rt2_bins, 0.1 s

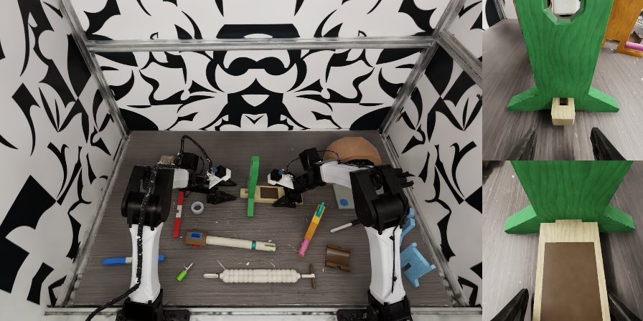R 408 -63 20, -1 75 -66, 100 -2 -3, 71. L 415 91 42, 0 -94 -33, -100 0 0, 53. Camera -126 59 882, 63 0 -78, 0 -100 0

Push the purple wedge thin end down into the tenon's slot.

0 127 125 130 128 129 128 54 128 128 128 128 128 128 102
